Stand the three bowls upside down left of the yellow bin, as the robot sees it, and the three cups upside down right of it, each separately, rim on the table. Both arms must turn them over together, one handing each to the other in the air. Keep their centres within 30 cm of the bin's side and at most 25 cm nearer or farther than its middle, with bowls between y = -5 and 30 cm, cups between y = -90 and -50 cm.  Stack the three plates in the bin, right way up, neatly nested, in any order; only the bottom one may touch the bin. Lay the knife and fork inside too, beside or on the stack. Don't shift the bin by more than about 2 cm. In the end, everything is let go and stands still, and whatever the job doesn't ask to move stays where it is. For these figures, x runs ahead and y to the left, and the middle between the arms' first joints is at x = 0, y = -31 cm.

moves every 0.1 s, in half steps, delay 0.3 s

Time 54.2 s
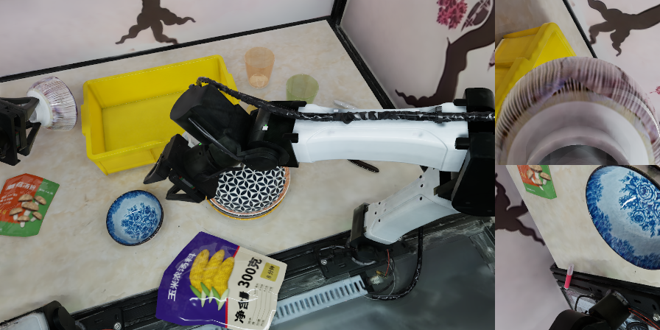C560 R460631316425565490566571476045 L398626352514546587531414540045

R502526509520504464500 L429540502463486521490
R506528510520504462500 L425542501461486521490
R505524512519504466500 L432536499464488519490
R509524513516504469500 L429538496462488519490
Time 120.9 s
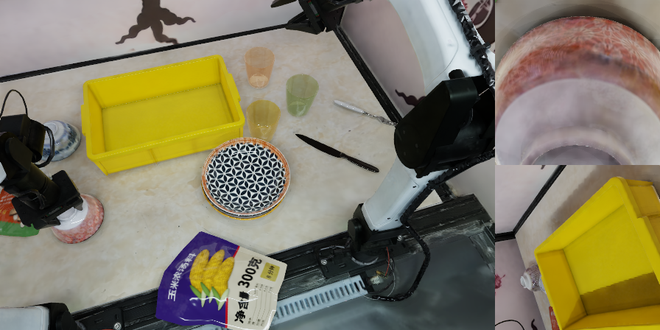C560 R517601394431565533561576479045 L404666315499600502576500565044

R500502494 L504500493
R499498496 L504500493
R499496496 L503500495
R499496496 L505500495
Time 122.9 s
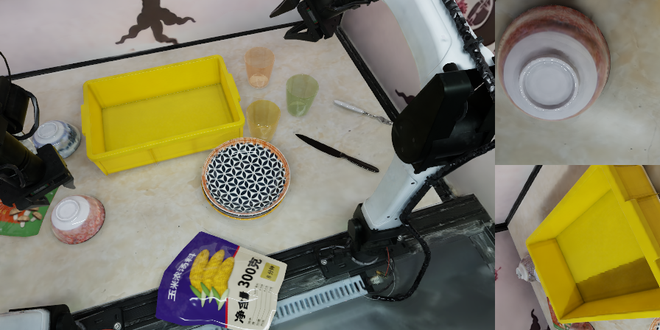C560 R516605393431567527561574473045 L411644317501600508578494562046

R500496500 L590486520523498477500
L593486525523498475500
R500496500 L594482529524498473500
R500496500 L594480529524500471500
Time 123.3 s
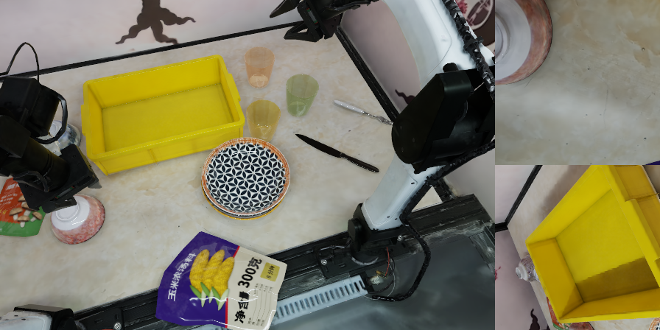C560 R516605393431567527562574473045 L426641316509598515580484558046

L595478531523502469500
L597476532523502467500
L597474532521504466500
L593476531519506468500
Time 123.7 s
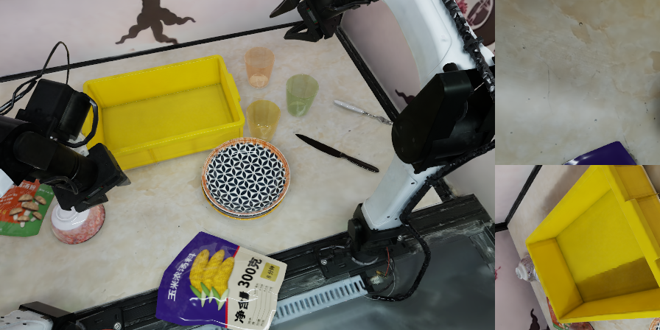C560 R516605393431567527562574473045 L440641318520596522579472554046

L585476529516506469500
L575480528514504471500
L566484526511504474500
L552488524509504480500
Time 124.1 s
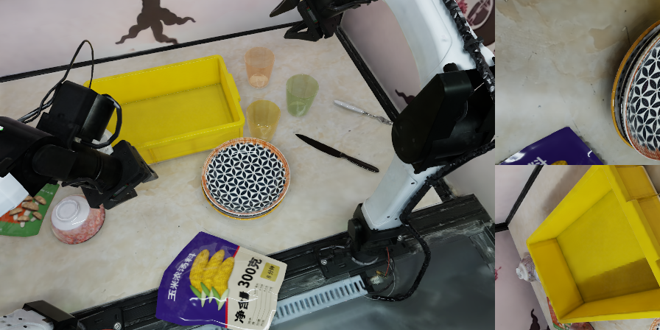C560 R516605393431567527562574474045 L453639320532591527577458549046

L546488521509504482500
L540488519508504484500
L539488517508504486500
L537488518508504486500
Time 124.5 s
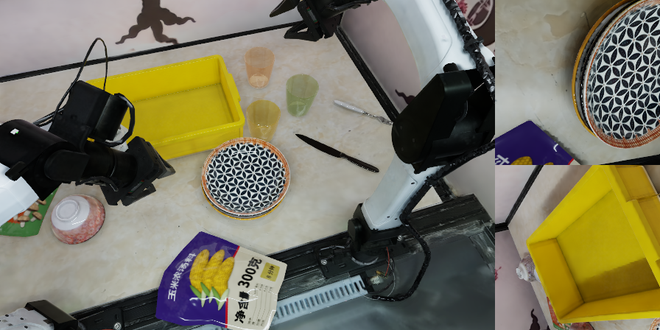C560 R516605393431567527562574474045 L460638322540587529574450546046

L537490516508504486500
L535488517508504486500
L533488515508504486500
L527490515507504487500
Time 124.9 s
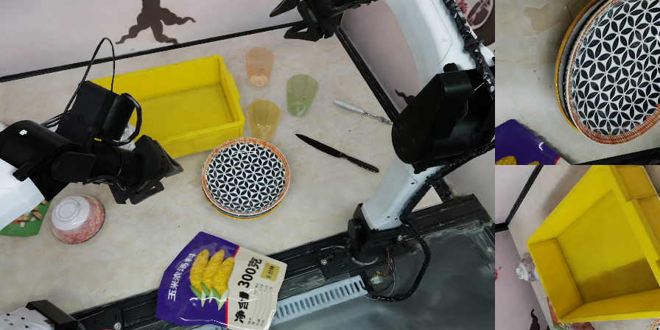C560 R516605393431567527562574474045 L464638323544585529572447545046

L524490512507504489500
L520492511504504491500
L518492511504502493500
L516492510506502493500
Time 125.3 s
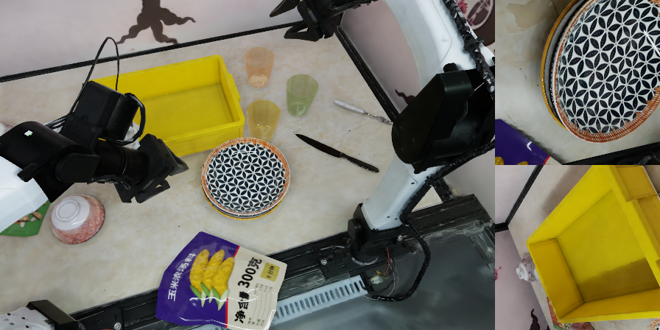C560 R516605393431567527562574474045 L466638323546583530571445544046

L516488510506502493500
L515488512506502491500
L513488512506502491500
L513488512506502493500
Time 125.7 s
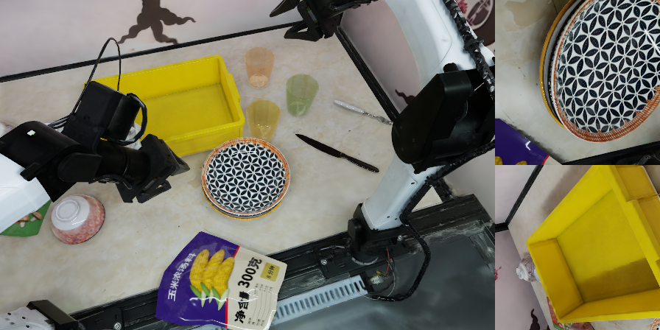C560 R516605393431567527562574474045 L467638323547583529571445544046

L513488512506502493500
L513488512506502493500
L513488512506502493500
L513488512506502491500
L513488512506502493500
L512490509506502493500
L508492508505502495500
L509492506505502495500
L507494506
L505494505
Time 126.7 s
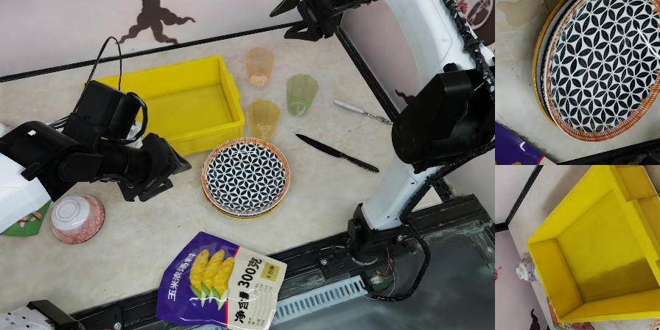C560 R516605393431567527562574474045 L468637324548582530570443543046

L505494503
L505494503
L505496503
L505496503
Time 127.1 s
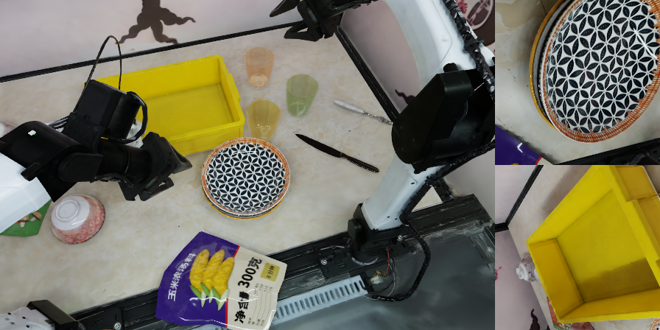C560 R516605393431567527562574474045 L468637324549582530570443543046

L505494503
L505496503
L511516505503500495500
L515538506506498493500
L521564506507498489500
L526570511510496486500
L526548517515496483500
L533542525519496482500
L536544528522494481500
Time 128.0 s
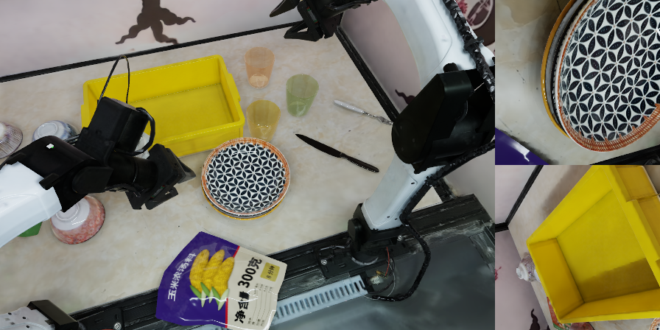C560 R516605393431567527562574474045 L469647323549582529570443544046

L532542527519496482500
L532546529517494484500
L534538536519494484500
L531524533518494488500
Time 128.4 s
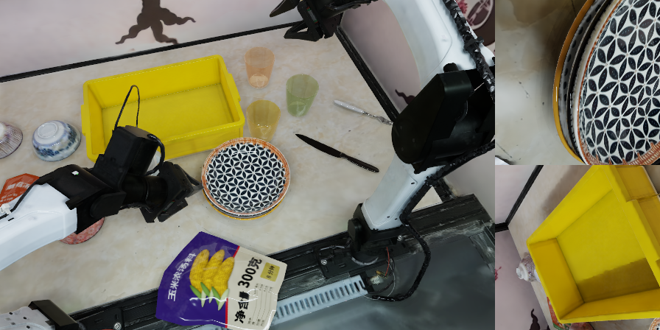C560 R516605393431567527562574474045 L472659322553579532566439544046

L529518532515496490500
L528508534515496491500
L525512531512496493500
L519510524510496494500
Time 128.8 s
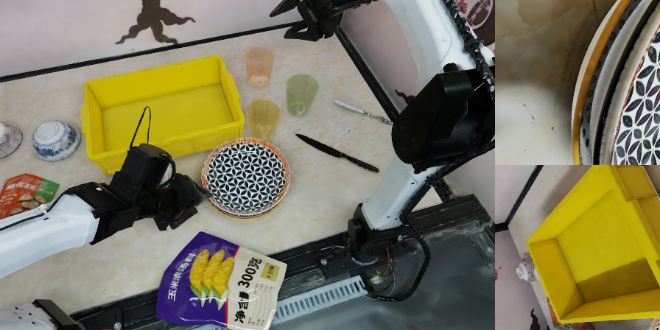C560 R516605393431567527562574474045 L475668323555576533563435543046

L515506521509498496500
L513504520509498496500
L514506518509498496500
L512506518509498498500
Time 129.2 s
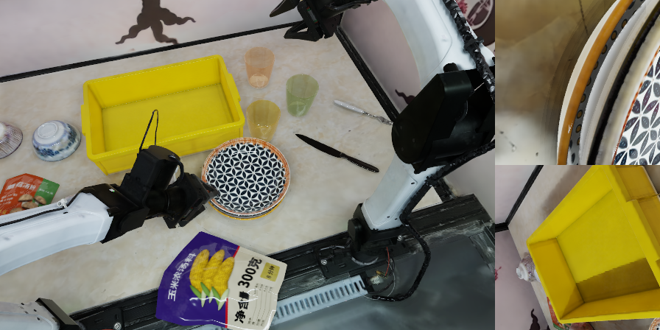C560 R516605393431567527562574474045 L479671326557574535561433542046

L512506518509498498500
L512508518507498498500
L510504517507498498500
L507496514507498498500
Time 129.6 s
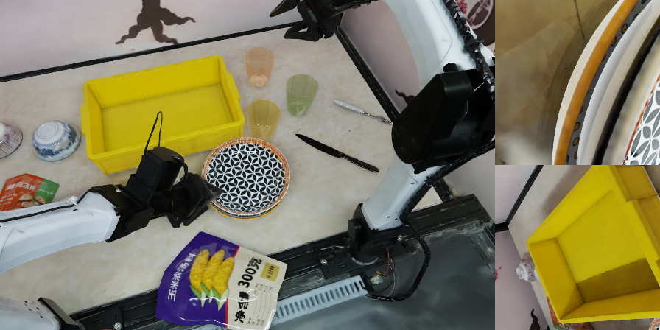C560 R516605393431567527562574474045 L480673327557574536561432542046

L507490514509498498500
L507488514509498498500
L505490512509498498500
L505490512507498498500
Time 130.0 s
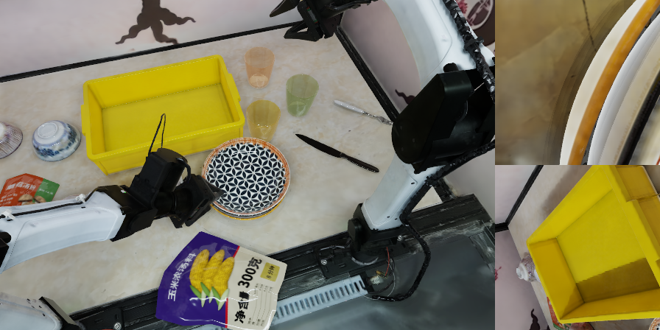C560 R516605393431567527562574474045 L481675328557574536561433542046

L505490514507498498500
L505490512507498498500
L505490512507498498500
L503490511507498498500
L505490512507498498500
L505490512507498498500
L503490511507498498500
L503490511507498498500
L505490512509498498500
L505490512507498498500
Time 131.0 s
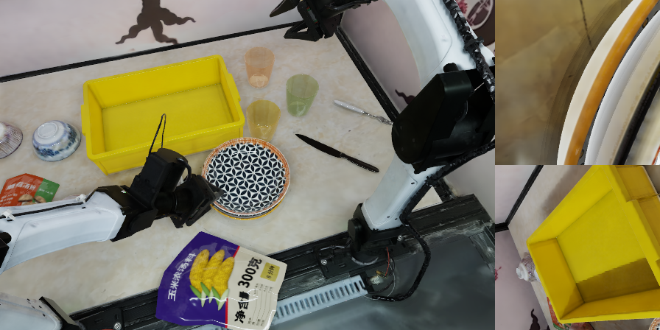C560 R516605393431567527562574474045 L481675328557574536561433542046

L503490511507498498500
L503490511507498498500
L503490511507498498500
L503490511507498498500
L503490511507498498500
L503492511507498498500
L503492511507498498500
L502494507
L501496504
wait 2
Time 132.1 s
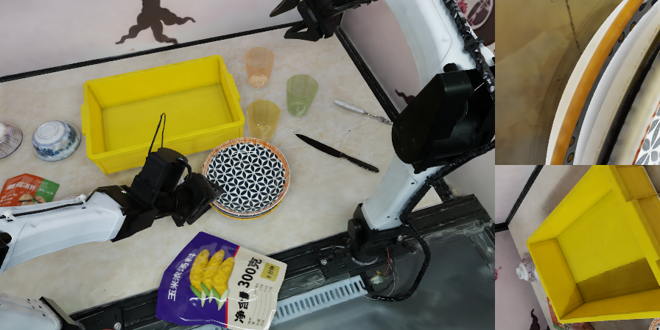C560 R516605393431567527562574474045 L482674329557573538560431541046

hold
L499500502502500501460
L500500500502500501460
L501498502502502501474
L507490506505504497483
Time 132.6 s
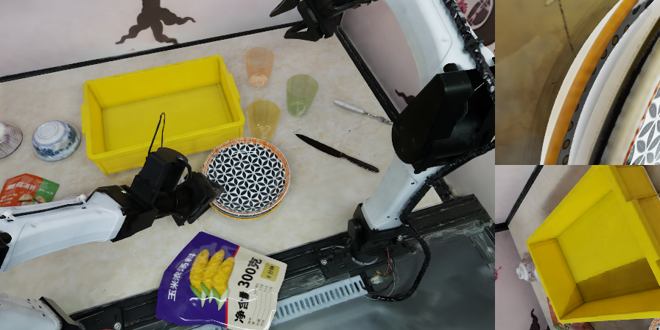C560 R516605393431567527562574474045 L482674329557572539560431541036

L507490506505504497483
L507490506505504497483
L507490506
L507490506
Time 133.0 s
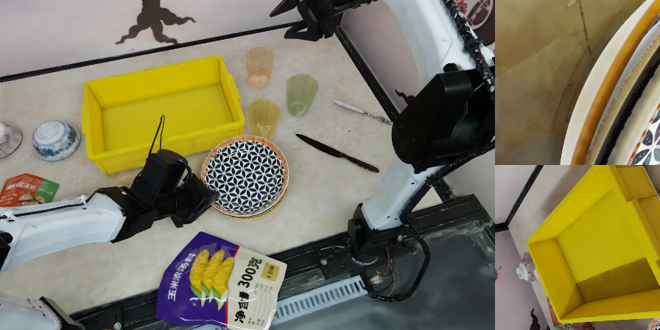C560 R516605393431567527562574474045 L481675329556573539560432542018

L507490506
L507490506
L507490506
L507490506
L507490506
L507490506
L507490504
L507490504
L507490504
L507490504
L507490504
L507490504
L507490504
L507490504
L505490503
L505492505
L505492503
L505492503
L507492504
L505492503
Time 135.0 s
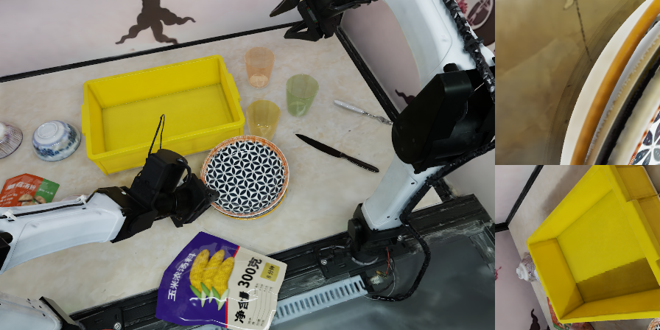C560 R516605393431567527562574474045 L481675329556573539560432542018

L505492503
L505492503
L505492503
L520458518513502489490
L535426532524504479490
L546390543535504470490
L558356555548506461490
L558358555546504460490
L555362552543504462490
L550372544536502464490
L550372546536502464490
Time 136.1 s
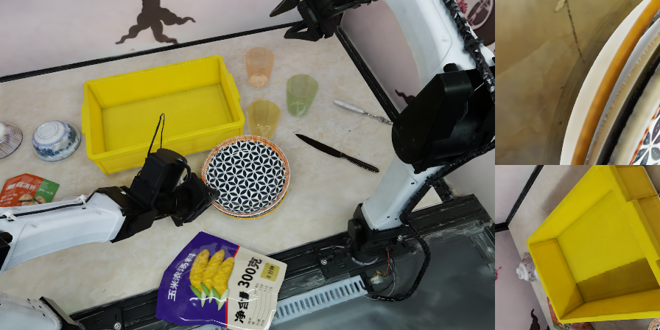C560 R516605393431567527562574474045 L481674330557572540561431539018

L550372546537502462490
L550372546536502464490
L550374546536502464490
L550372546537502462490
L550372546537502462490
L550372544537502462490
L550372546537502462490
L550374546537502462490
L550374546536502464490
L550372546537502462490
L550374546537502462490
L550372546537502462490
L550372546537502462490
L550374546535502462490
L550374546535502462490
